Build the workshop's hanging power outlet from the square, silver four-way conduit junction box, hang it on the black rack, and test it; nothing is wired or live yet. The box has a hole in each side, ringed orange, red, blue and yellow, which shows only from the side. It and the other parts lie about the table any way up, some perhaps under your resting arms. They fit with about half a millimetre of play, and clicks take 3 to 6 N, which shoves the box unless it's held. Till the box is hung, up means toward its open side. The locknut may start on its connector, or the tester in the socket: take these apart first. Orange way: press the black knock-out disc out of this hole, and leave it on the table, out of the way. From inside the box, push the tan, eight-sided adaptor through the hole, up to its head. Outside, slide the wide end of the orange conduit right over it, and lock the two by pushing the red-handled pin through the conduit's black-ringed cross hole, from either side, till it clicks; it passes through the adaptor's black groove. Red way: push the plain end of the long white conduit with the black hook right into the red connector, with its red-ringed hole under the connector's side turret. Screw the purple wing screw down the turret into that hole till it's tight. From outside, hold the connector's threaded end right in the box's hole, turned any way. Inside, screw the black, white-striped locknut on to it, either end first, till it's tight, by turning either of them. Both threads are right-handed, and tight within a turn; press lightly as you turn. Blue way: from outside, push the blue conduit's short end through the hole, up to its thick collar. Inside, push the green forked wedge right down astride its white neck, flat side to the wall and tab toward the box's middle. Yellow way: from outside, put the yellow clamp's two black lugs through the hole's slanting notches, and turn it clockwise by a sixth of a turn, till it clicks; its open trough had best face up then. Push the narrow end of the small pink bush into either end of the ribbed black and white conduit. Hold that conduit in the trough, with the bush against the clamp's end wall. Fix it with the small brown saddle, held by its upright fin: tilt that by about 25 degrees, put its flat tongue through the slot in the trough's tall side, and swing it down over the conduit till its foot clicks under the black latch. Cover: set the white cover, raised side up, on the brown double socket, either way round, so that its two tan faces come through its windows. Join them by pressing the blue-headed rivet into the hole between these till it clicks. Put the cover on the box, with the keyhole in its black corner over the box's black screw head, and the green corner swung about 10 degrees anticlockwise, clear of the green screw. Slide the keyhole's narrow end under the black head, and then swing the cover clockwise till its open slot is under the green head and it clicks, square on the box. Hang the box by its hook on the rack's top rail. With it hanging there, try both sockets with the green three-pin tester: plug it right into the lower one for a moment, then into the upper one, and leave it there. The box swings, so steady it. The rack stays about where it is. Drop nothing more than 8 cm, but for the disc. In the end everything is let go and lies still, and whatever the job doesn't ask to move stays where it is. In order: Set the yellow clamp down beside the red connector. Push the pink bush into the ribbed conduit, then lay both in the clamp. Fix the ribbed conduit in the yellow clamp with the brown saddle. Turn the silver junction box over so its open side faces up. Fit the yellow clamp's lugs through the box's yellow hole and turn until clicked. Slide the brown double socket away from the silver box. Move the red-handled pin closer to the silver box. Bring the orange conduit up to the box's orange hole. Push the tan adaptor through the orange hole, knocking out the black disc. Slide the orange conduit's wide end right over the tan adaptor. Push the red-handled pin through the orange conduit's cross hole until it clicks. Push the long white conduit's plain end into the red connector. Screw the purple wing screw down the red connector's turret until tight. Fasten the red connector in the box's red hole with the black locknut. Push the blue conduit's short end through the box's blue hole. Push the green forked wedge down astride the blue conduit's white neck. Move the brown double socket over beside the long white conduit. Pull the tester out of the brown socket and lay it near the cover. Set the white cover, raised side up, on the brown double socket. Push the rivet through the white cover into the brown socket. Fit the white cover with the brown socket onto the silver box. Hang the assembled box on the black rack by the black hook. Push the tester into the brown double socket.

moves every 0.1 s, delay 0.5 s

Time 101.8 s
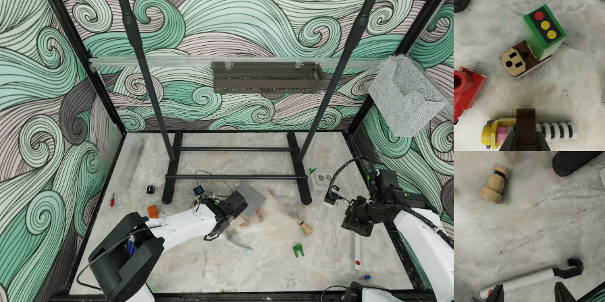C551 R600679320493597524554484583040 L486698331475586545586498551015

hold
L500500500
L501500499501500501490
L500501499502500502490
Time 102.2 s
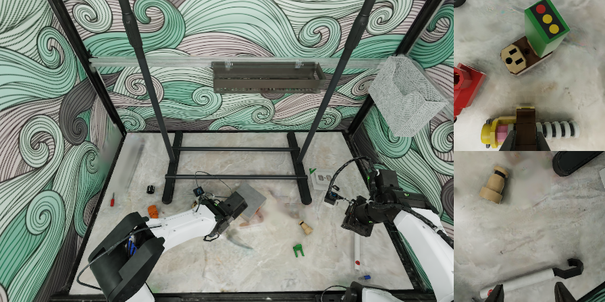C551 R600679320493597524554484583040 L486699331476586545586498551015

L500501499503500502490
L499500500503500502490
L500499500503500502490
hold
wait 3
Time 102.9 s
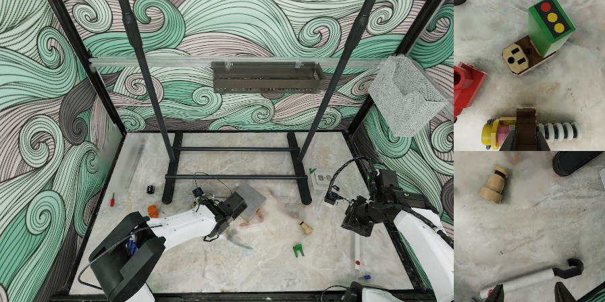C551 R600679320493597524554484583040 L485700331476586544585498552015

hold
hold
hold
hold
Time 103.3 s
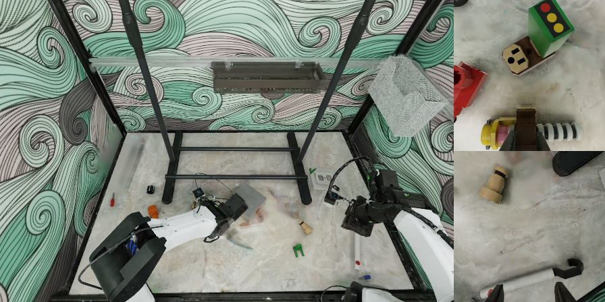C551 R600679320493597524554484583040 L485700331475585546586497552015

L500499500
L500499500499501500490
hold
hold
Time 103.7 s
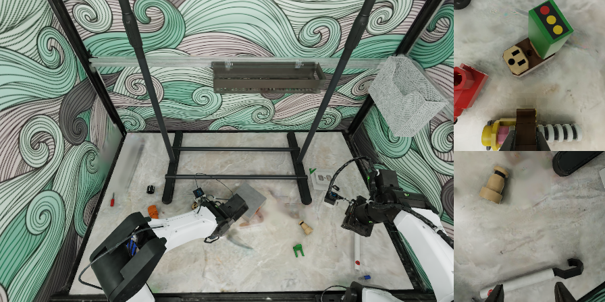C551 R600679320493597524554484583040 L485700331474585547586498552015

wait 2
L501499499
L502500498498501499490
L503501498
L504501498498501498490
L504501497498501498490
L505501497498501498490
L505502496497501498490
L506502494497501498490
L506503493497501498490
L507504492497500498490
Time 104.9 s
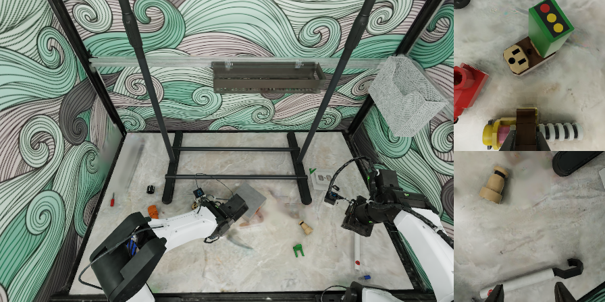C551 R600679320493597524554484583040 L485700330474585546586498551015

L506503493498500498490
L505503494498500498490
L504503495498500498490
L504503495498499498490
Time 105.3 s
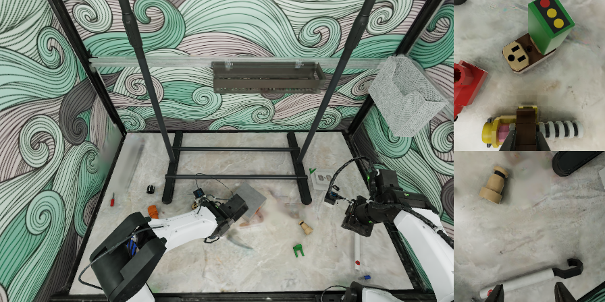C551 R600679320493597524554484583040 L486700330475586545586498551015

L504503495498499498490
L504503496498499498490
L503503496498500498490
L503503496498500498490
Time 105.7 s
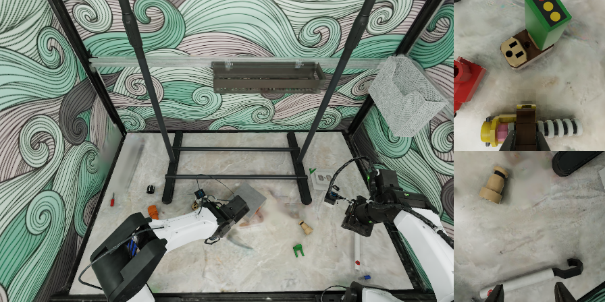C551 R600679320493597524554484583040 L486700329475586545587499550015

L503503497
L502502497
L502502498
L501501499499499500490
L501500500
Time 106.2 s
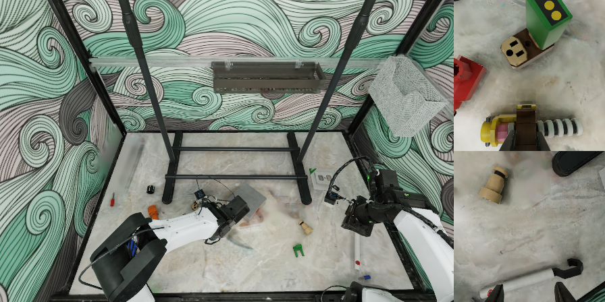C551 R600679320493597524554484583040 L487700329475586545586498551015

L501499501500499501490
hold
hold
hold
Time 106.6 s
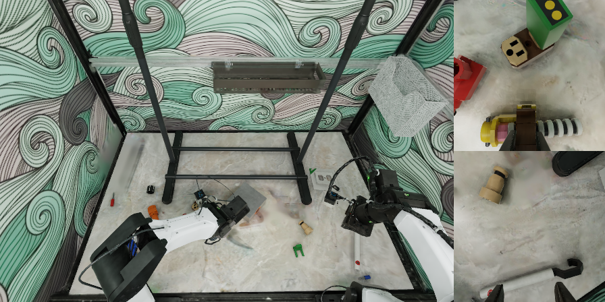C551 R600679320493597524554484583040 L487700329475586545586498551015

hold
hold
hold
hold
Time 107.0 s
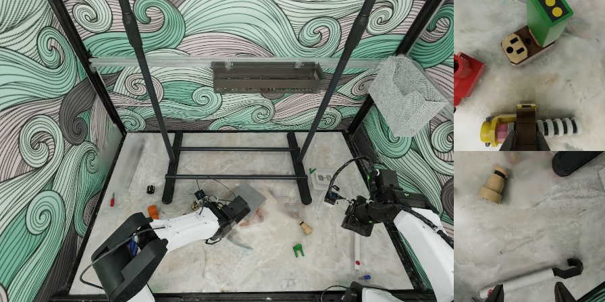C551 R600679320493597524554484583040 L487700328475586544586498552015

hold
hold
hold
hold
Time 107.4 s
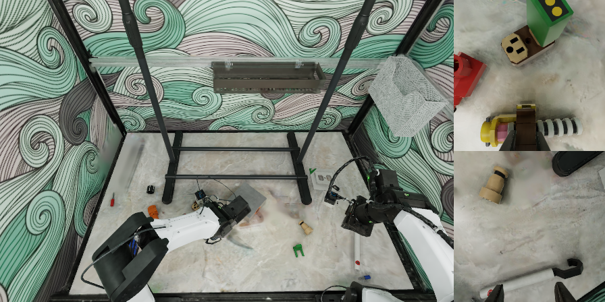C551 R600679320493597524554484583040 L487700328475586544586499552015

L499499502502499500490
L498498503503498500490
L498498504503498501490
L497497504504497501490
L498497504504498501490
L498497503503498501490
L498497503503499501490
L498497503
L498497503
L498497503
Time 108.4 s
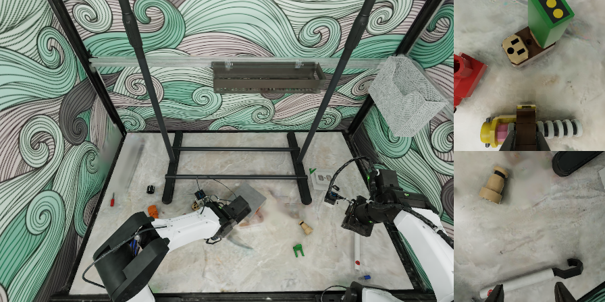C551 R600679320493597524554484583040 L487700329474586544585498553015

L499497502
L499498502
L499498501
hold
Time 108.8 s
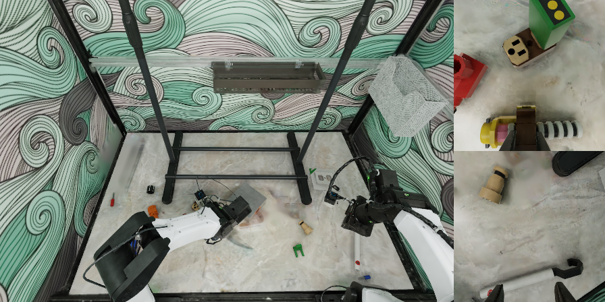C551 R600679320493597524554484583040 L487700329473585545585498553015

hold
hold
hold
L499499500499500499490
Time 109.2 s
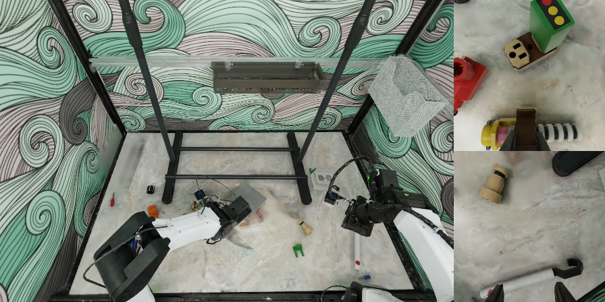C551 R600679320493597524554484583040 L486700329472584546584498554015

L498498500498499498490
L498498500
L500498499
hold
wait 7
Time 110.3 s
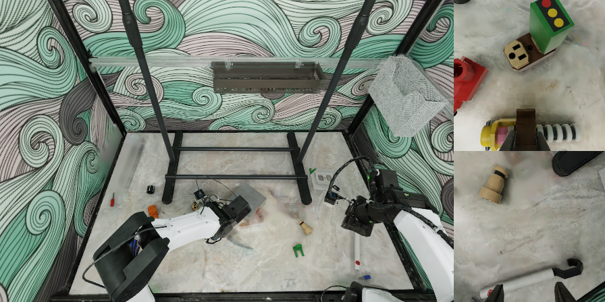C551 R600679320493597524554484583040 L486700330473585546584497554015

L501499502
L501499502
L501499502
hold
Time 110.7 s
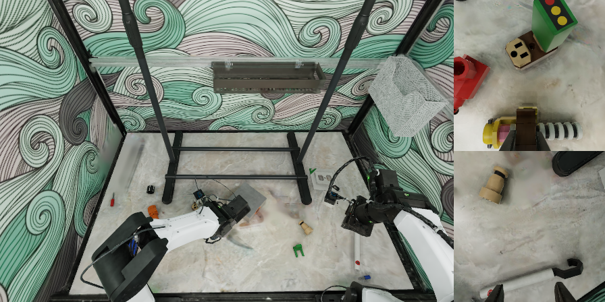C551 R600679320493597524554484583040 L486700329473585545584498554015

hold
hold
hold
L501501499
L503502498500501501490
